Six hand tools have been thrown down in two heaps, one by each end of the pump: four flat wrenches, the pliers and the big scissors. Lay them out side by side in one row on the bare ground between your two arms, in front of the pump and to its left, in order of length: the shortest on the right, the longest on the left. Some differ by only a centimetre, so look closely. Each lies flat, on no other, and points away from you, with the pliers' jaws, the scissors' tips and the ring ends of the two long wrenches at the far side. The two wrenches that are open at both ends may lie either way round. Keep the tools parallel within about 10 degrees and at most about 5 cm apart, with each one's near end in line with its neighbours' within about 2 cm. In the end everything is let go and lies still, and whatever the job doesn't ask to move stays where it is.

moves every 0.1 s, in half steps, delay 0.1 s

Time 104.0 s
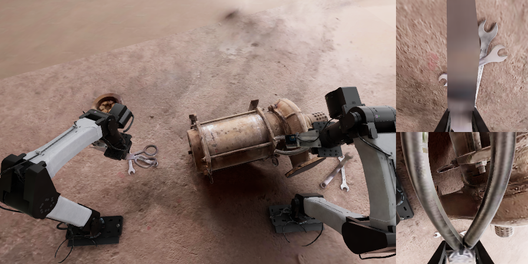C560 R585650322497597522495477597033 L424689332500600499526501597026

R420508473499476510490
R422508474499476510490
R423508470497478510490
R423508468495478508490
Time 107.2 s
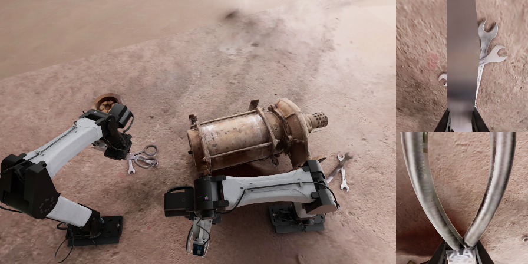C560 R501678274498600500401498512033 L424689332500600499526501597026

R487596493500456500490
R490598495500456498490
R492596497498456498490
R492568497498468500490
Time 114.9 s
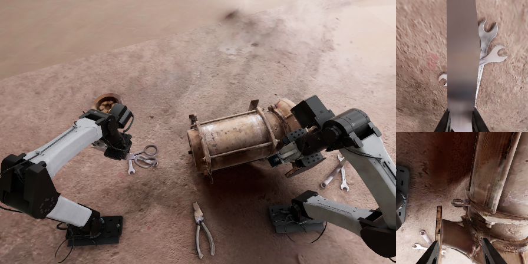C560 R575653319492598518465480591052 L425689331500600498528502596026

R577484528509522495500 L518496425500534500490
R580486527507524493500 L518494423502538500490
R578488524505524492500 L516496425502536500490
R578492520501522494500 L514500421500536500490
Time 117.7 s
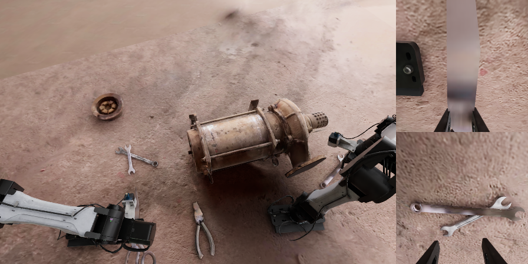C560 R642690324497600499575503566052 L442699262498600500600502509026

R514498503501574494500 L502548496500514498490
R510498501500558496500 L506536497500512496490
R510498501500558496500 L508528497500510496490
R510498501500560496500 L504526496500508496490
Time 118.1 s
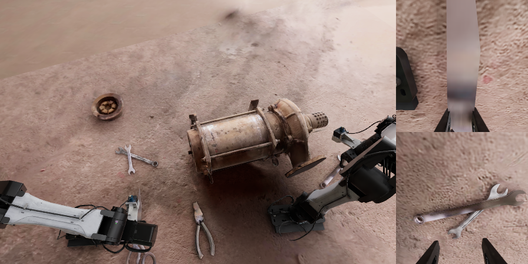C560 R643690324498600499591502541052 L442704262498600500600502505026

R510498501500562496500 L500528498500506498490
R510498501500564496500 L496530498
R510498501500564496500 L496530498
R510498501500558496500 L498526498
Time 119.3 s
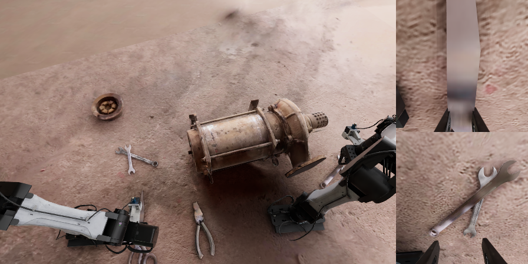C560 R643690324498600500600502497052 L442709262499600500600501503026

R506498503
R506498501
R504498500
hold
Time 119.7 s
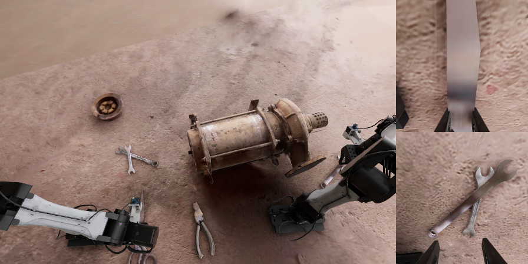C560 R643690324499600499600501496052 L442709262499600500600501503026

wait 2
R502498502500524500500 L502500500500500500520
R502498502502552500500 L502500500500500500520
R502498502502574500500 L500500500500500500518
R500498502502586500500
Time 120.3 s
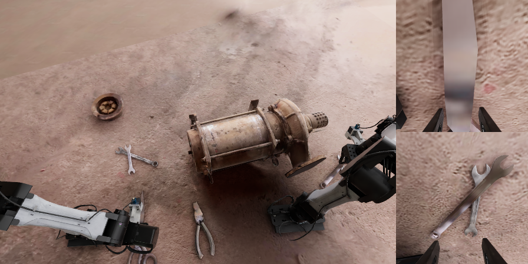C560 R644690324499600499598501479052 L443709261500600500600500502044

R502514504502576498500 L496482504
R504530504502564498500 L496466504
R502542504502550498500 L495436506
R500548500500540498500 L495414510502496500500
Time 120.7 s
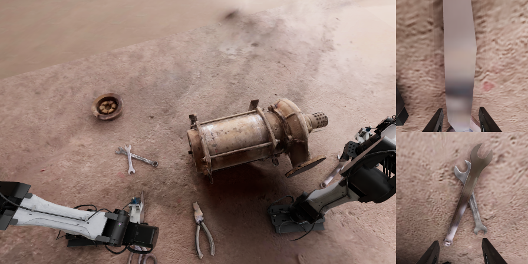C560 R644692324501600500585500448052 L444706261500600500600500502044

R502540502502532498500 L489418513
R504534504502526496500 L472430535501494508505
R503532506502524496500 L462442558503490512505
R500532504502522498500 L459446564503490512500
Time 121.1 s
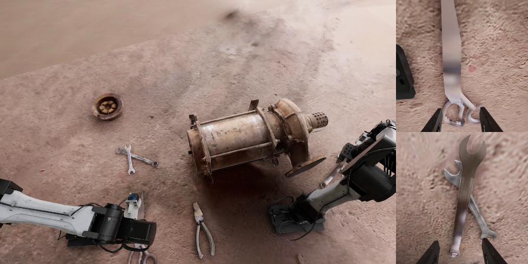C560 R645697324502600501577500436052 L444694265503600500600497506048

R500532502502520498500 L461460568501496510500
R500532500502520498500 L460476576501498508500
R500530502502518498500 L461488578501500508500
R498528502500514500500 L463492579499502506507
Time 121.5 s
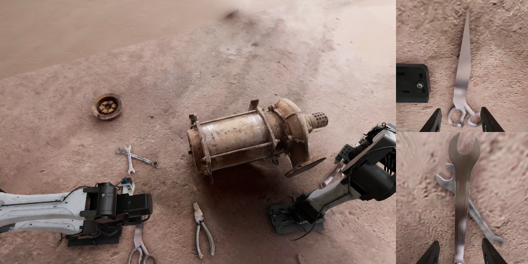C560 R645701325503600502570500429052 L440690277501600500599499515048

R498526502500512500500 L467492579500504504507
R498526500500510500500 L472492577
R496524498500508500500 L476492578500506502500
R496524498 L477494580500506502500
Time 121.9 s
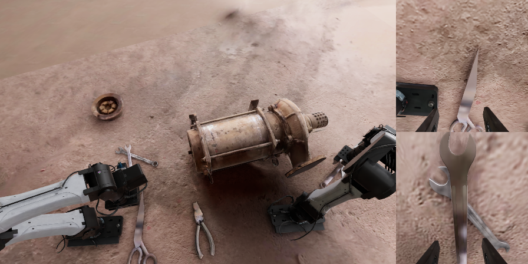C560 R645704325503600502567500425052 L435690290500600499598501519055

R496522500 L481494580500504500500
R496520500 L483494585500504498500
R496520500 L485492589502504498500
R494518497 L485492589502502498500
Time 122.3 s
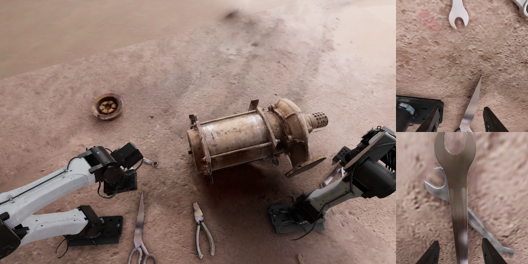C560 R645706325503600502566500425052 L431690303498600497597502522055

R492518497 L485492589504502496500
R492516497 L483494589504500496500
R494514497 L483494585
R494512495 L489494563504502498500
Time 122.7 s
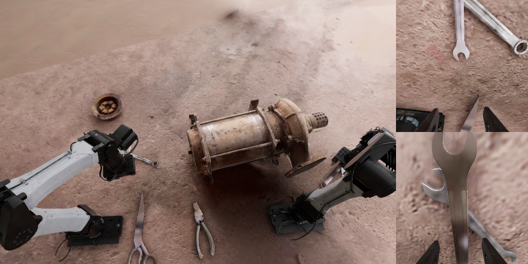C560 R645708325503600502566500425052 L427690315499600497597501525055

R492512495 L492496553504502498500
R492510495 L491498547
R492510495 L487498547502498498500
R494508497 L489498543
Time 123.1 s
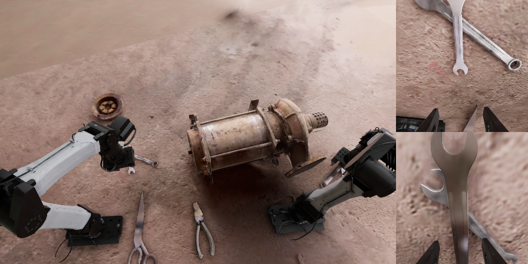C560 R645708325503600502566500425052 L426690322500600498597501525055

R496504498 L492498537502498498500
L494498534
L493498531502496498500
L493498531
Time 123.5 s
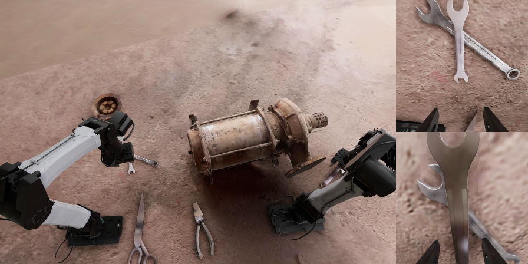C560 R644709324502600502566500424052 L425691325500600497597501525055

L493498531
L495498528
L498496522
L498496516
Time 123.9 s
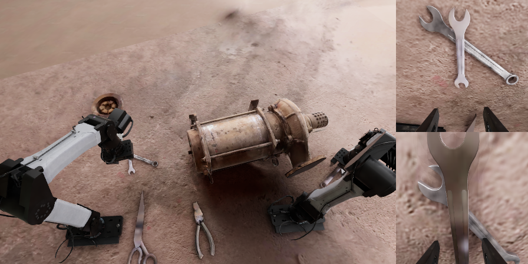C560 R645709324502600502566500424052 L424691328500600498597500526055

L499496514
L499496514
L499496514
L499498512
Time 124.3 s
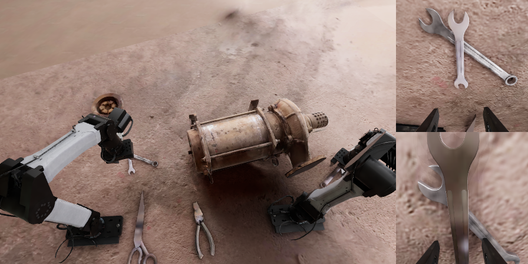C560 R645709324502600502566500424052 L424690329500600498597500526055

L499500506
hold
hold
hold
R500500500500500500460 L498518502504498500500
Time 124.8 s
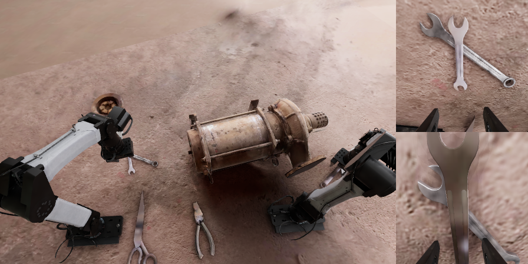C560 R645709324502600502566500424052 L424690330501600499596500527055

R500500502500500500460 L498536502
R500500502500500500466 L496550498506498501500
R500500500500500500472 L495558493506500503500
R500482500500500500472 L494554497508500503500
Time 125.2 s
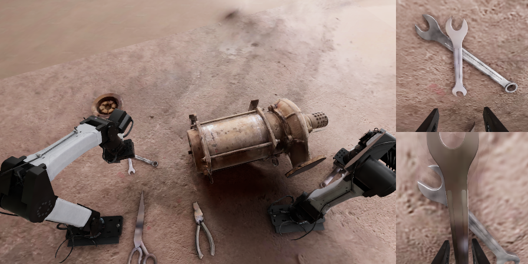C560 R645709324503600502566500424028 L424695330501600500596499526055

R500464500500500500472 L496550504510500503500
R500434500 L497544506510498503500
R502406502 L496540504508498503500
R507400507 L496532502506498503500
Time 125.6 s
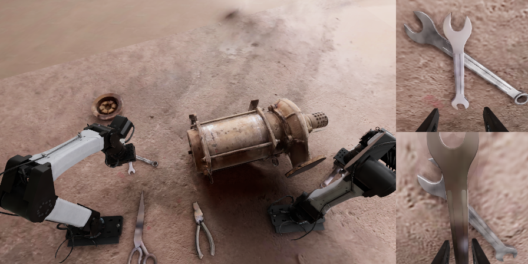C560 R644705324500600500565500424028 L424702330502600504596497526055

R506394505 L494530499506498505500
R498396498500500502490 L494530497504498504500
R492400495 L493530493
R492394495 L495528491
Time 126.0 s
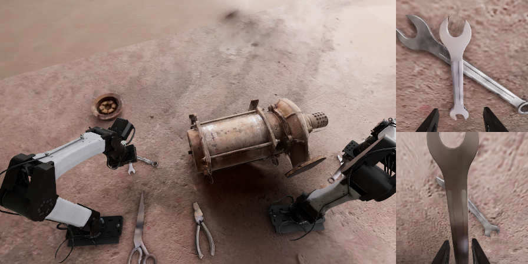C560 R646691326502600501565500424028 L424705331502600507596496526055

R489394493 L495526491
R487396491500498504490 L493524491
R487420491 L493522489
R487430493 L493518489
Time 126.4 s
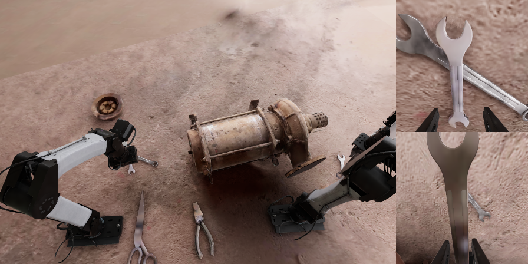C560 R646679326501600501565500424028 L424707331502600507596496526055

R485440492 L493518489
R488438495 L493516487
R492442497 L492518485
R492450497 L492516485499498506500
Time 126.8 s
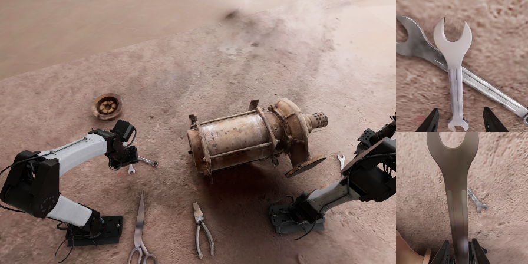C560 R646672325500600500565500424028 L424708332503600508596495526055

R492458497 L492516485499498506500
R492462497502498502490 L491514487
R494464499 L493512487
R496466502 L493512487
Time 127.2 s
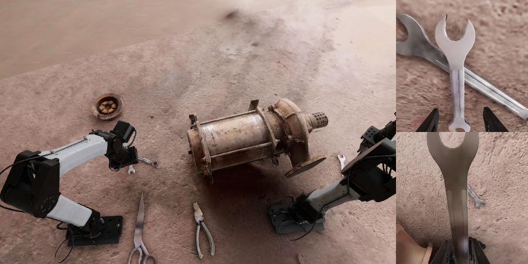C560 R645668325500600500565500424028 L424709332502600508596496527055

R496474502502452502490 L494514485
R496482502500404502490 L495516487
R496488502500366502490 L497510494
R498488502502344502490 L498506498
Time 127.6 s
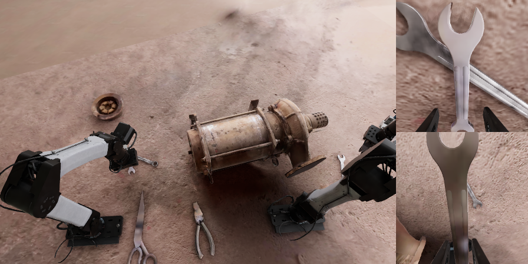C560 R645666325500600500585500447028 L423711330501600507596498527055

R500488502502334502490 L498504498
R500488502502328502490 L498504496
R500488502502326502490 L498504496
R500488502502326500490 L498504496
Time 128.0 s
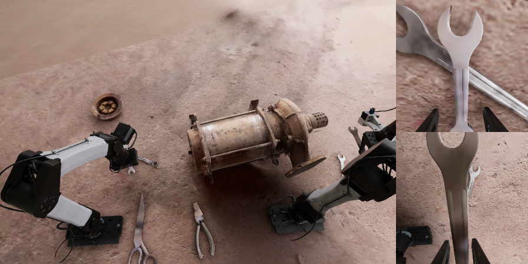C560 R645666324499600499597501523028 L423711330501600508596497527055

R500486502502372500490 L498504496
R500486500502418500490 L498504496
R500486500502456500490
R500486500502476500490
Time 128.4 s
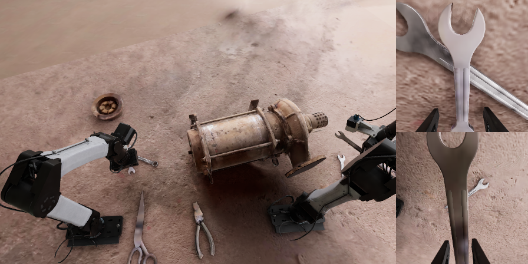C560 R645666324499600499575501567028 L423711330500600508596498527055

R500486500502486500490
R500486500502492500490
R500488500
R496494500
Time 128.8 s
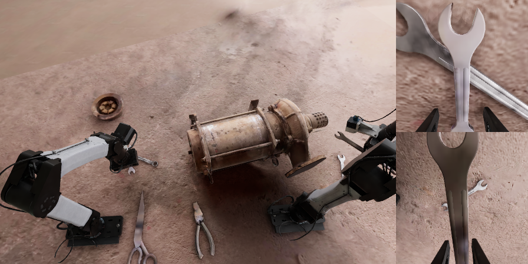C560 R646665325500600500570500571028 L423711330500600508596498527055

R496498500
R496502500
hold
hold
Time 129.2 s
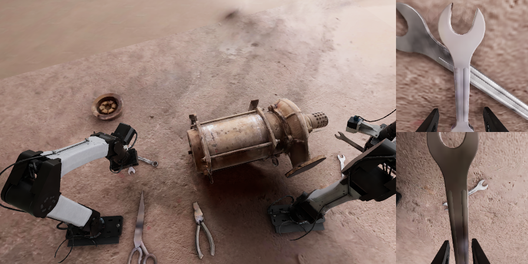C560 R645665324500600499570501571028 L423711330500600508596498527055

hold
R488472503504492496490 L500502498498500500460
R475446503507482493490 L500502498498500500460
R474438503509480491490 L506500501498502496462
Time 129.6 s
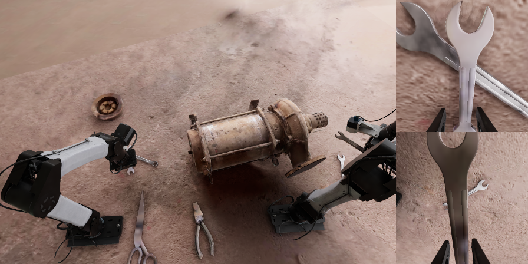C560 R645664324500600499570501572028 L422711330497600507596500527034

R447438502511474489490 L506500501498502496471
R424446498513470487490 L506500501498502496471
R408450498513466487490 L506500501498500496471
R428468494509476491490 L506500501
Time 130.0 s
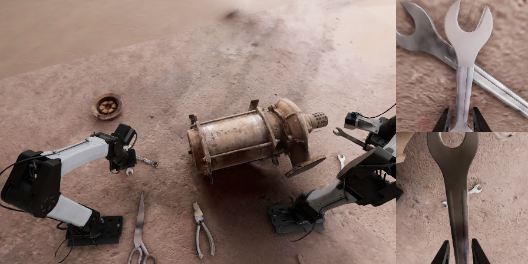C560 R636654326507600507558491581028 L422711330498600507596500527029

R428484496507476495490 L506490501
R426498498504476496490 L506480501
R409500500506472497490 L508470501
R430494499509478495490 L508468503
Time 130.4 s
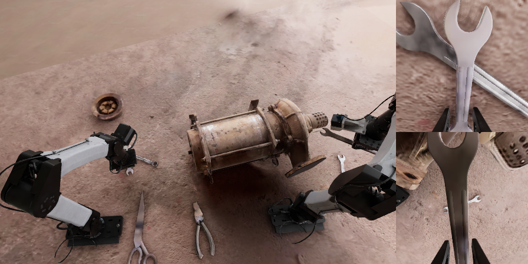C560 R624652326507599510544488589028 L422711329499600506596499527029

R430494497510482497490 L503448506
R426500496508482499490 L501428512502500500490
R412504499508476499490 L500410516502500500490
R432502499508484499490 L499418514
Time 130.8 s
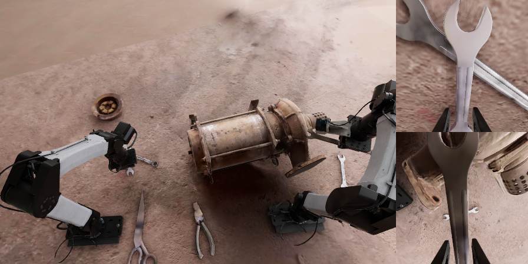C560 R614651326507599515533484593028 L423708329500600502596499527029

R432500493508486501490 L495416506500500502490
R428502492508484503490 L492414497494502503490
R414504491508478505490 L492402499494502503490
R435504489508486503490 L490416501
